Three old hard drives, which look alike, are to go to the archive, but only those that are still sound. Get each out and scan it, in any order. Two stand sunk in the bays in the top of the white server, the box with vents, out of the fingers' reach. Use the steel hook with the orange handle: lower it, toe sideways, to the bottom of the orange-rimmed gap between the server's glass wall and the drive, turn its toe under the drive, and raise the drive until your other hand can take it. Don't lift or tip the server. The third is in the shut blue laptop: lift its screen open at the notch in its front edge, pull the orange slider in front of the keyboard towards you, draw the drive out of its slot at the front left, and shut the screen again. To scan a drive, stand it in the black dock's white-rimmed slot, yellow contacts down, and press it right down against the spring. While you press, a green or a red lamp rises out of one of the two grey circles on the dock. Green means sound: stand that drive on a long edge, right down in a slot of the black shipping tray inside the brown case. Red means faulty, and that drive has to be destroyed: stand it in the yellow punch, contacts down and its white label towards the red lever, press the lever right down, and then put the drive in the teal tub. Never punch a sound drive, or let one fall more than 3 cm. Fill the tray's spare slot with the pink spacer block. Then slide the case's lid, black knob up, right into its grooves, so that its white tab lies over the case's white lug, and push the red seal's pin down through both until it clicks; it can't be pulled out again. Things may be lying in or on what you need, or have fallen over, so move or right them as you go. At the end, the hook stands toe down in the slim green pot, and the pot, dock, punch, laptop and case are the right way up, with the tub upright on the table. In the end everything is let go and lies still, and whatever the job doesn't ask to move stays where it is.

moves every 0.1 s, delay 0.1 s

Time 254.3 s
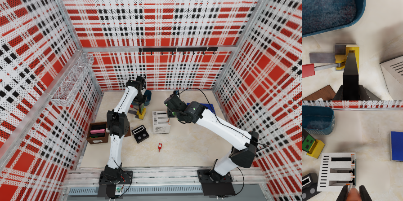C550 R532651362492570571600504508014 L480683398508596525595500470015

hold
hold
hold
hold
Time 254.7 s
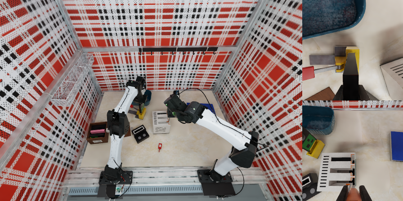C550 R532651362492570571600504508014 L481683399508596526595501470015

L499498499
L499498499
L500498499
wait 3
L496495506501492498490
L493491512503484496490
L490486523507474493490
L487485531509468490490
L485486540511462487490
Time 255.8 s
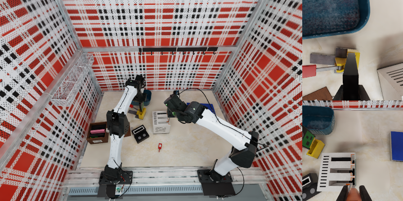C550 R532651362492570571600504508014 L480680402508595530599497483015

L483486547514458485490
L482488551515456482490
L481488553516455480490
L481489555518455477490
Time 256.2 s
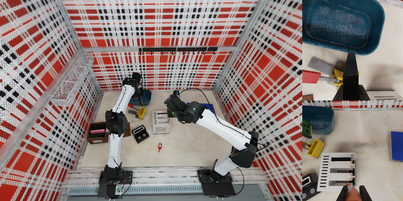C550 R532651362492570571600504508014 L476677411507591541598485515015

L481490556519455476490
L481494554519456474490
L481498553518457474490
L481506550517460474490
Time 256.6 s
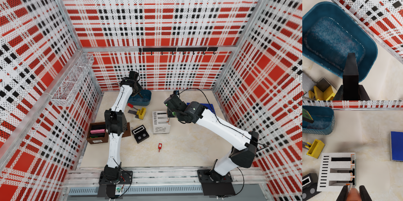C550 R532651362492570571600504508014 L470675425505582557574458553015

L481509548516463475490
L482512540514469478490
L483512536513474482490
L486510528511480487490
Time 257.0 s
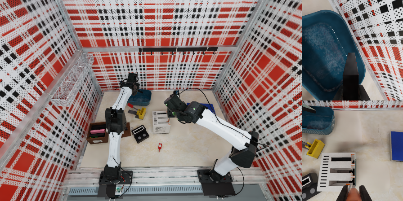C550 R532651362492570571600504508014 L466680435502575566542440568015

L488508523509485491490
L491504518507490495490
L493500514506493497490
L493499512505495499490
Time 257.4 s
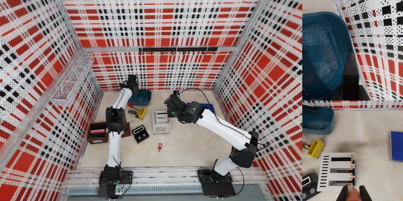C550 R532651362492570571600504508014 L464683439500572569528434569015

L493499511505496500490
L493500510505496500490
L493500510504497501490
L494501508503497501490
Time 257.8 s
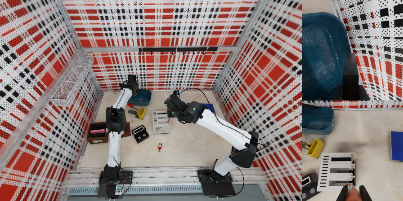C550 R532651362492570571600504508014 L464683440499571571526432568015

L495501505
L498498503
L500495502
L501495501
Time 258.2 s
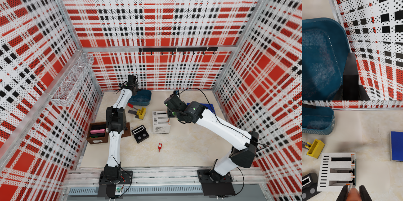C550 R532651362492570571600504508014 L462684442497570572525431568015

L501496500
L501497499
L501497499
L501497499
L501497499
L501497499
L501497500
L501497499
L501497500
L501497500
L504502503503501499490
L507506506505501498490
L506521506504501499490
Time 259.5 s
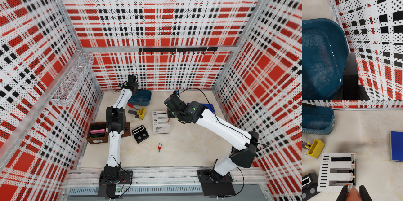C550 R532651362492570571600504508014 L462684442497569573525430567015

L504534503
L502539500500501499490
L501541499
L502532501500501499490
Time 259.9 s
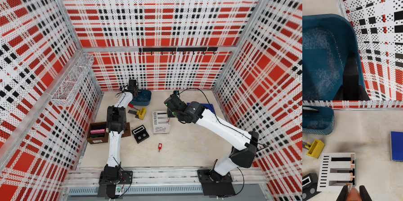C550 R532651362492570571600504508014 L462694442497569572525430567015

L503527502
L504523502
L503527499499501500490
L503527497497501500490
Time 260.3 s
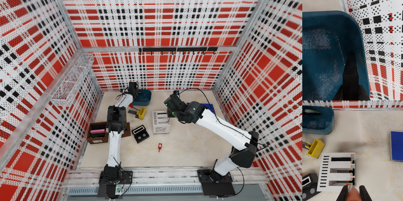C550 R532651362492570571600504508014 L462698443497567574524429566015

L502524497497501500490
L502520498497501500490
L502519498497501500490
L502519497497501500490
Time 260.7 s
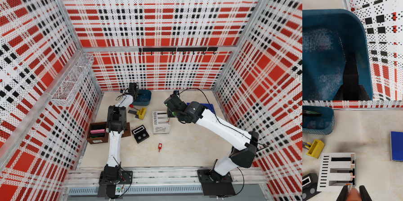C550 R532651362492570571600504508014 L462700442497567574524429566015

L503519497497501500490
L502518497497501500514
L502514498497501500514
L501506499499501500512
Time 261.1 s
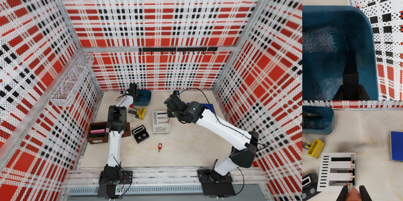C550 R532651362492570571600504508014 L462703442497569573525430567021

L501503499
L500502499
L500503498
L501498492
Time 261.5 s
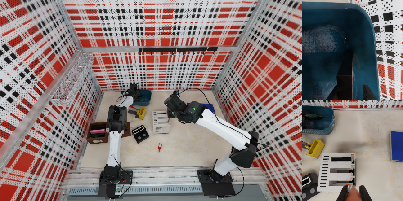C550 R532651362492570571600504508014 L463704442498568573525430567028

L502492486
L500486480497500501500
L501472478498500501500
L501462479
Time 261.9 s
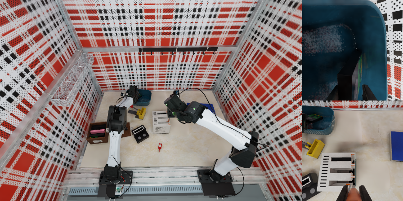C550 R532651362492570571600504508014 L462707440497570571525432569027

L501451482
L501440489
L501433492503500500500
L501436496504500500500
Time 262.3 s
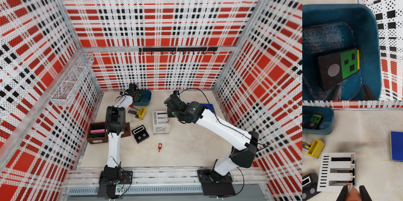C550 R532651362492570571600504508014 L463699435498572569525433570027

L501443494504500500500
L501459493
L501471492
L501477493
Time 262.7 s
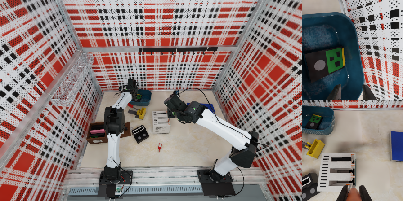C550 R532651362492570571600504508014 L463688436498570572525431568027

L500477494
L501475495
L501476496
L500480498
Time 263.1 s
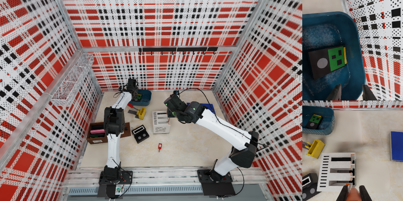C550 R532651362492570571600504508014 L463686435498571571525432569027

L499489499
L498500500
L498507500
L498507500
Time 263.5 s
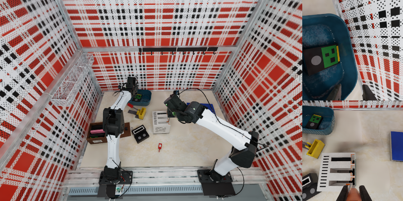C550 R532651362492570571600504508014 L463681434498568573525430567027

L499506501
L499506501
L499506501
L499506501
L499506501
L500506501
L500506501
L500505501
L499505501
L500505501
L500505501
L500503501
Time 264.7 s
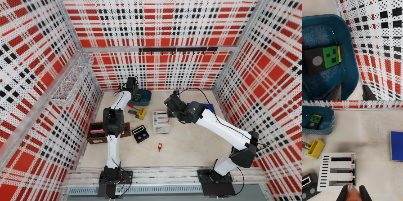C550 R532651362492570571600504508014 L463681434498569573525430567027

hold
hold
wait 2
R500494500 L505500495499508503509
R500487500 L509501491497516507509
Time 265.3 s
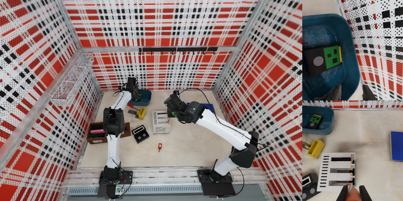C550 R532651362492570571600504508014 L463683434498569572526431567029

R500487500 L514501484496526510505
R500493501 L517501477494532513500
R498506499495491494490 L520498468495539515500
R496512497490482490490 L521489464497543515500
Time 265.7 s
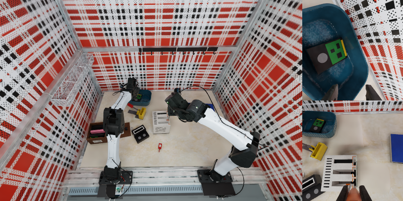C550 R532646362490569572599506508014 L467686432506573568547437562036

R492511499488472488490 L522481460500547514500
R489509501486465488490 L523475461503549513500
R487506504487458489490 L524477459505550512500
R486504505488452491490 L525481457506551511500
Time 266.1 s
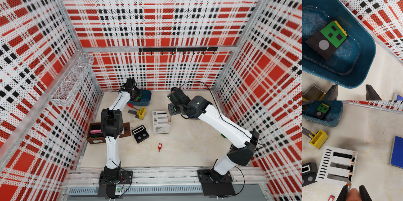C550 R532648363484575564597499525014 L472685424521576561574447541036

R485504506492447494490 L526484455508552510500
R484503505495444496490 L526484455510552508500
R482501505500443500490 L526482455513551505500
R480498506503443504490 L526479454515551503500
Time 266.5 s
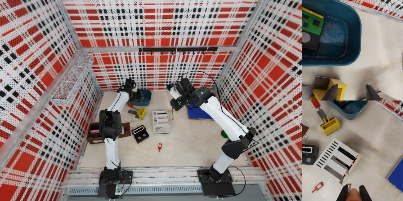C550 R531647369467581548578495562014 L480684415539577550590456498036

R482498507507446507490 L526478454518551501500
R484497508510449510490 L527476454520550498500
R486499507511455511490 L528476452522549496500
R487497507512461512490 L529476451524549493500
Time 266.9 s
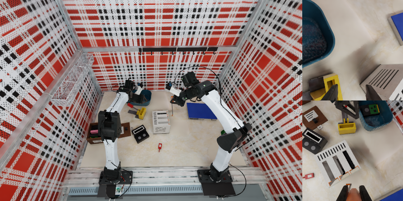C550 R531648375445578529538493592014 L488682403559572536576465446036

R487496507512469512490 L529475451526547491500
R487495508511476511490 L529474452527546488500
R489502502507483509490 L528474453527541486500
R491512497502488506490 L528474454526538485500
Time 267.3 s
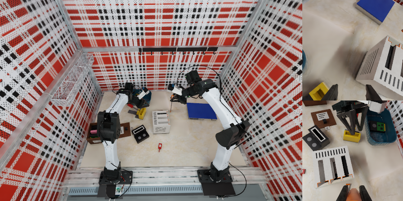C550 R530648378433571522514484598014 L494680394574563522545478413036

R492513495499492505490 L525476456523532485500
R494504495499495505490 L522476462520527485500
R494493496501496506490 L517477468515520487500
R495491495501496506490 L513478474511515488500
